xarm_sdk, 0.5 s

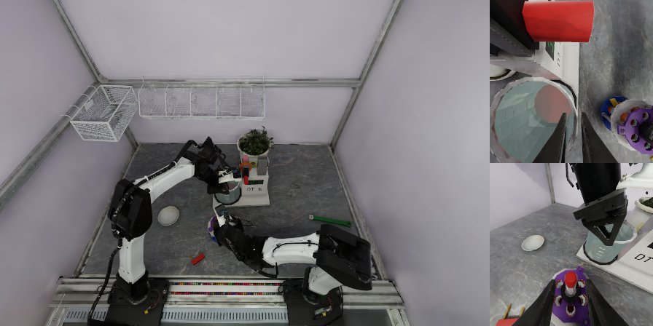R 220 29 138, 77 50 -38, 54 -84 -1, 43. L 358 12 127, 4 -50 -87, -100 -6 -1, 18. Camera -132 -64 886, 64 0 -77, 0 -100 0
right.set_servo_cartesian([220.3, 28.8, 138.4, -179.1, -67.5, 32.0])
right.set_gripper_position(403)
left.set_servo_cartesian([358.2, 11.8, 126.6, -179.3, -29.9, -86.7])
left.set_gripper_position(170)

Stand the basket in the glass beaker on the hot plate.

right.set_servo_cartesian([225.0, 33.4, 138.6, -177.6, -68.4, 31.7])
right.set_gripper_position(395)
left.set_gripper_position(174)
